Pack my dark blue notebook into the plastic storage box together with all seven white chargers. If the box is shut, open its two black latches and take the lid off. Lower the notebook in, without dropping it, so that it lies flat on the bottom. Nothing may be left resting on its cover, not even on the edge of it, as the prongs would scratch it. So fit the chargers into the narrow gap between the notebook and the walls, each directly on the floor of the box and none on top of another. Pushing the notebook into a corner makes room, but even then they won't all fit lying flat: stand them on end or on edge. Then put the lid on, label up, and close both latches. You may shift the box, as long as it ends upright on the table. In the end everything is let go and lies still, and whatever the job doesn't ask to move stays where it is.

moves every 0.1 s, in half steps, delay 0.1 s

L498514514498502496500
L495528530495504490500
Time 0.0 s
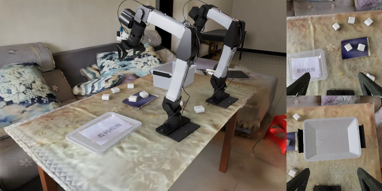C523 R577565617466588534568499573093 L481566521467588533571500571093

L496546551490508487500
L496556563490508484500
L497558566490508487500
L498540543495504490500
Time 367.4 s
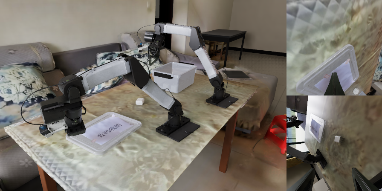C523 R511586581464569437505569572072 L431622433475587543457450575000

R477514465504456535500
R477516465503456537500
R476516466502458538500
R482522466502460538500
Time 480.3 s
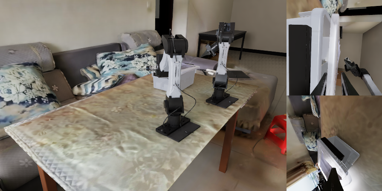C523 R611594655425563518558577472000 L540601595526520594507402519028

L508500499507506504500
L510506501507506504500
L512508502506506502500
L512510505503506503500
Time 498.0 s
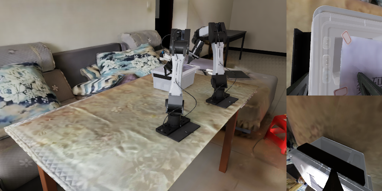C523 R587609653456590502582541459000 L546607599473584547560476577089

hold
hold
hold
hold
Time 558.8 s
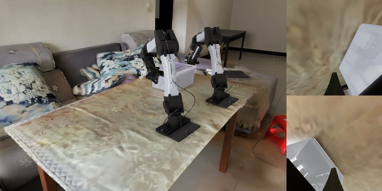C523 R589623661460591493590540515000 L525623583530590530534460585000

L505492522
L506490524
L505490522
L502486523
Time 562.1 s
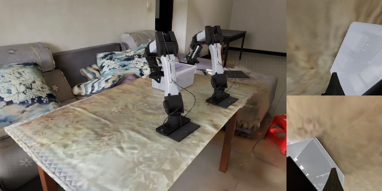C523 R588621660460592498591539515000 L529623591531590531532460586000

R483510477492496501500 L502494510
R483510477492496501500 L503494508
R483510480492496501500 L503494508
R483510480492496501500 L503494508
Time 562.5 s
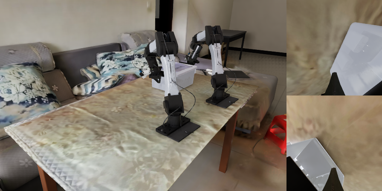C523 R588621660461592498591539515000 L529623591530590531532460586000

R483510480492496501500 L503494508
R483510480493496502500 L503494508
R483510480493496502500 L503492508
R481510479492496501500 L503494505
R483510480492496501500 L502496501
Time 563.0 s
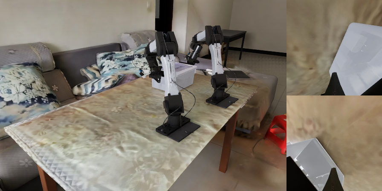C523 R588621660460592498591539515000 L529622592530590531532460586000

R483510480492496501500
R483510480492496501500
R483510480492496501500
R483510480492496501500
R483510480492496501500
R483510480492496501500
R482502484493496502500 L502492501
R482494487495496503500 L500486500
R481482489495496503500 L500474500
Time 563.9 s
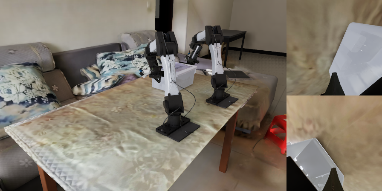C523 R588621660461592498591539515000 L529622592530590531532460586000

R482470490 L499464502504500501500
R484460497 L499458504
R486456504 L500454503506502502500
R486460507503498505500 L500452503506502502500
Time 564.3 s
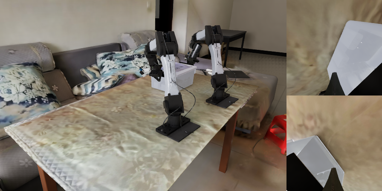C523 R587618657462592494591539515000 L529619592531591529532461587000

R486464507503500505500 L499456504507500501500
R486466507505500504500 L499460504509500502500
R488466505505500504500 L500460506507500501500
R488466505506500505500 L502460507507500501500
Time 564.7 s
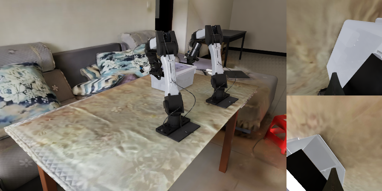C523 R587616657462592494591538515000 L529617592530591529532462587000

R488466505505500507500 L502462507509500502500
R488468505505500507500 L502468507508502499500
R488470505503500505500 L503470505508502499500
R487476502 L502474507508502499500
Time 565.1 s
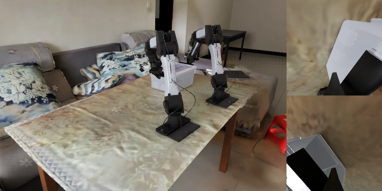C523 R587615657462592494591539515000 L529615592530591529532462587000

R488482498500500506500 L503480505506502500500
R488482498 L505480507506502500500
R488482498 L503480505507502498500
R490482499 L503482505507502498500
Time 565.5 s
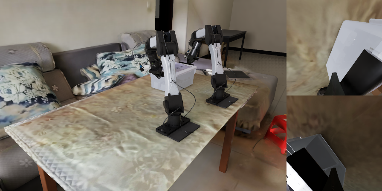C523 R587615657462592494591539515000 L529615592529591529532462587000

R490482499 L505482507507502498500
R488482498 L505482507507502498500
R488482498 L503482505507502498500
R488482498 L503482505507502498500
R490482499 L503482505507502498500
R490482499 L505482507507502498500
R490484499 L505482507507502498500
R490482499 L503482505507502498500
R490482499 L503482505507502498500
R490484499 L505482504507502498500
R488482498 L505482507507502498500
R487482497 L506482508506502500500
R485482493 L508482509
R483482489 L511482512
R483486483499498504500 L514482515
R480492477495498503500 L516482519505502497500
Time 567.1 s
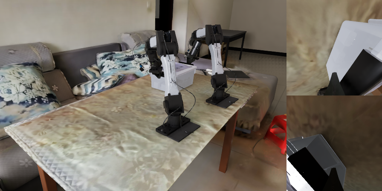C523 R587613657462592496591538515000 L529615592528592529532463587000

R478500476493498505500 L519484521505502497500
R478504473492500503500 L523486525505502494500
R475506471490498505500 L528488526505502494500
R473508469490498505500 L529488527508502494500
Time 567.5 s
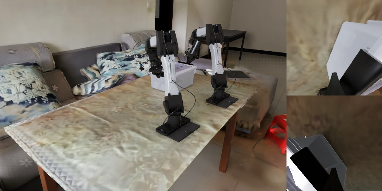C523 R586611657462593498591537515000 L528614592527592527532465588000

R472512468490496505500 L529490530509504492500
R472518468488496505500 L534490531509504492500
R475520474488496505500 L534492531509504492500
R484518479490500505500 L535494530508504491500
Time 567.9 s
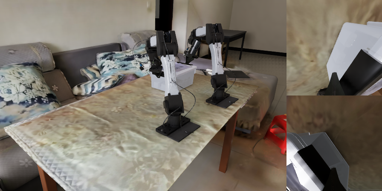C523 R584611655462593497591538516000 L528614593526593527532465588000

R484520479489500504500 L535494530508504491500
R484520479488498505500 L536494528509506489500
R482514482489498507500 L538490527511506491500
R480510486490498505500 L538486527512506489500
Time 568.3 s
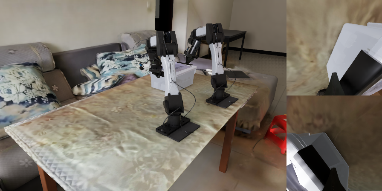C523 R584611655462593498591537516000 L528614593525593527532466589000

R480510486490498505500 L538486527511506491500
R480510486490498505500 L538486527511506491500
R480510486492498506500 L538486527512506489500
R480510486492496506500 L538486527512506489500
R480510486492496506500 L539486525511506491500
R480510486492496506500 L539486525511506491500
R480510486492496506500 L538486527512506489500
R480510486492496506500 L538486527512506489500
R482510487492496506500 L539486525511506491500
R482510487492496506500 L538486527511506491500
R482510487492496506500 L538486527511506491500
R482510487492496506500 L538486527512506489500
R482510487492496506500 L538486527512506489500
R500500500500500500500 L500500500500500500500
hold
L503498503
L503498503
R503500508 L500500494
R507500516 L495502485
R518500531 L485502471
R530502544 L474500459
R542508559 L465490452
R555510565507500498500 L455482451
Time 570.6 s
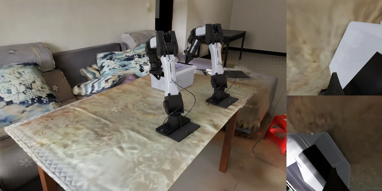C523 R583610656460592494590540515000 L527617589526593525531467589000

R559502561510502495500 L462472462506502502500
R554496551508502494500 L471466473506502502500
R543472539508500494500 L483444480506504502500
R538454535508500494500 L488418487506502502500
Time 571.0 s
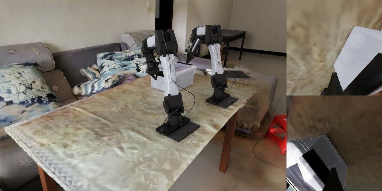C523 R587607660460591494590541515000 L523615585526593524531468590000

R537442534512502495540 L487400497510502503540
R537438537515502495540 L485396503512502505540
R538446530521504494528 L487410497509500502525
R538454530528504495506 L486422498507500504506
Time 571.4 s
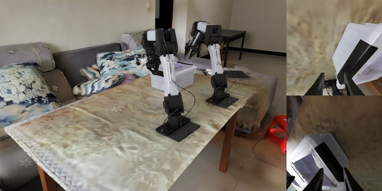C523 R586595660459591497590541517043 L523600585526593526532467589042

R540460524535504496500 L485440495
R540448521545504496500 L485454495
R541454514536504494500 L485478495
R542468512524504494500 L486496498
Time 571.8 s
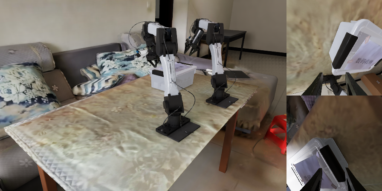C523 R586588661457589511589540524045 L523589585525592529532464587044

R540492518515506492500 L484508497
R540504521511506491500 L485512495
R540500518509506492500 L485510495
R540494521511506491500 L485508495
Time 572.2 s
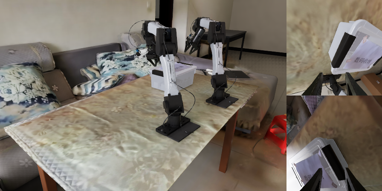C523 R586588661457589513588540525045 L523589585525592529532464588044

R540492521511506491500 L485508495
R540492521512506492500 L487508494
R540492521512506492500 L487508494
R540492521511506491500 L487510494
R540492521511506491500 L487510494
R540492521512506492500 L487510494
R540492521512506492500 L487510494
R540492521511506491500 L487510494
R540492521511506491500 L487510494
R540492521512506492500 L491508495
R540492521512506492500 L495508496
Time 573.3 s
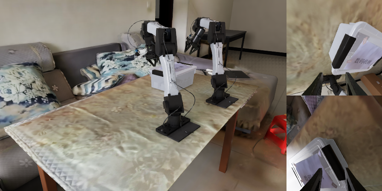C523 R586588661457589513588540525045 L521590585525592529532464588044

R538492520511506491500 L498506499
R538492520511506491500 L498504499
R540492521512506492500 L498504499
R541492519512506492500 L498504499
R540492521511506491500
R540490521511506491500 L498504499
R540490521512506492500
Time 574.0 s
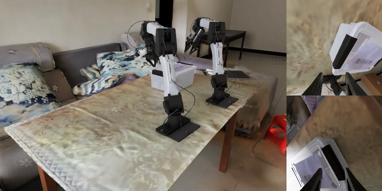C523 R586589661457589513588540525045 L521590585525593528532465588044

R540490521512506492500
R540490521512506492500
R540490521512506492500
R540490521512506492500
R540490521512506492500
R500500500500500500500 L500500500
R500500500500500500500
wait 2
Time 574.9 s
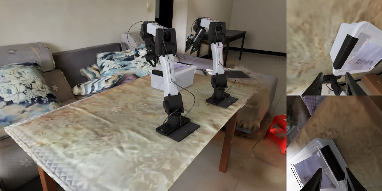C523 R588588662456589514589540524045 L521591584525593527532465588044

L499496502
L499496502
R507500504503502497500 L500494503
R522496511506504492500 L500496503
R528494513509504492500 L500496503
R528494513509504492500 L500496503
R522494508508504491500 L500494503
R520498507505504491500 L500494503
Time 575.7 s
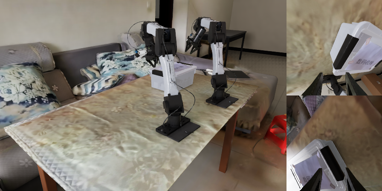C523 R588587662457589516589538525045 L521591584525593527532466588044

R518500507504502493500 L500494503
R518502507502502494500 L500494503
R518502507504502495500 L500494503
R518500507504502495500 L500496503
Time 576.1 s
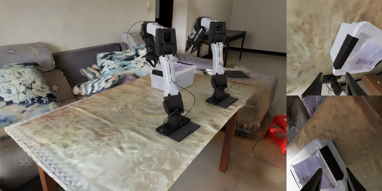C523 R589587662458589516589538525045 L521591584525593527532465588044

R516502506502502494500
R515500507504502495500
R515500507504502495500
R515500507502502494500
R515500507502502494500
R515500507504502495500
R515500507504502495500
R515500507504502495500
R518500507504502495500
R519500508502502494500
R520500507502502494500
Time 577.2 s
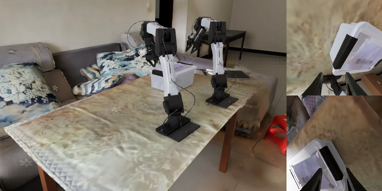C523 R589587662458589517589538524045 L521590585525593528532465588044

R518498507502502494500
R513498506
R513498506
R512498505
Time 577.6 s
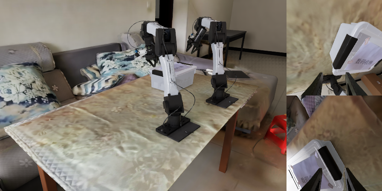C523 R590588663459589517590537524045 L521590585525593528532465588044

R512498505
R510498506
R512498505
R512498505
R510498506
R512498505
R512498505
R510498506
R510498506
R512498505
R510498506 L498500499
R510498506 L498500496
R510498506 L497502495
R510498506 L497502495
R510498506 L497502495
R510498506 L497502495
R508496506 L497502495
R505498504 L497502495
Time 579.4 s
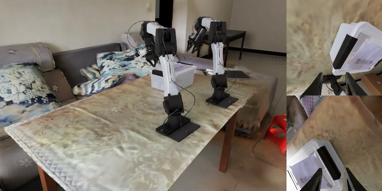C523 R591587663460590518590535524045 L521590585525593528532465588044

L497502495
L497502495
L497502495
L497502495
L497502495
L500502494
L500502494
L500502494
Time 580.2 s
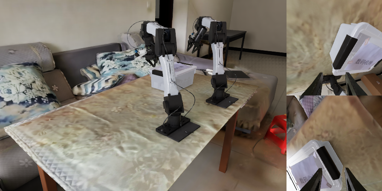C523 R591587663460590519591535524045 L521590585525593528532465588044

L500502494
L500502494
R499504502 L500500494
L500496497
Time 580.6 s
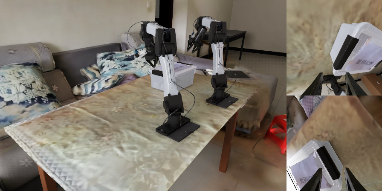C523 R591587663460590519591535524045 L521591584525593527532466588044

R499504502 L500494497
R499504502 L500492497
R500504500 L500492497
R500504500 L500494497
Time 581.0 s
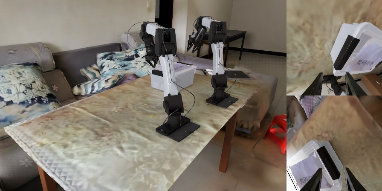C523 R591587663460590519591535524045 L521591584525593527532466589044

R500506500 L501492498
R500504500 L501494498
R500504500 L501492498
R500504500 L501492498
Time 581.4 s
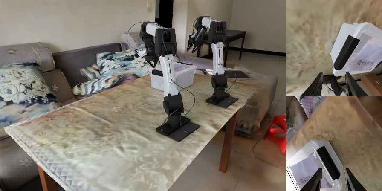C523 R591587663460590519591535524045 L521592584525593527532466589044

R500504500 L501492498
R499504502 L501492498
R500504500 L501492498
R500504500 L501492498
